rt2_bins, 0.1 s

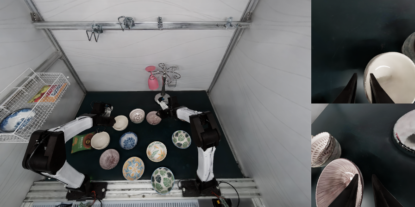R 469 -94 48, 40 59 -70, 60 -75 -29, 33. L 396 242 56, 46 -16 -87, -12 -99 12, 29. Camera -62 -61 798, 64 -1 -76, -1 -100 0

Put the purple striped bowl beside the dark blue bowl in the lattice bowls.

0 128 128 128 128 128 128 179 128 128 128 128 128 128 191
